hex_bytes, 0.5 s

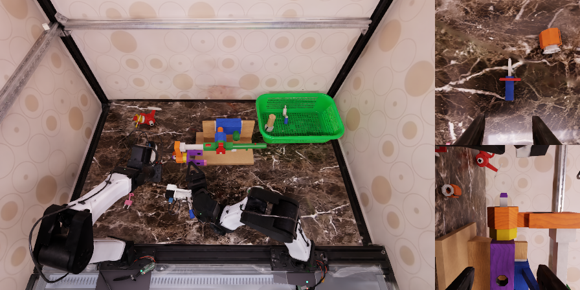R -94 780 380, -30 3 95, 1 -100 4, 61. L -256 852 411, 6 86 51, 100 -1 -9, 46. Camera 912, 0 85 53, 100 0 0

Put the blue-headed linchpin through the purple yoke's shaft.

8008008008008008004FA8048027F98008008007DA
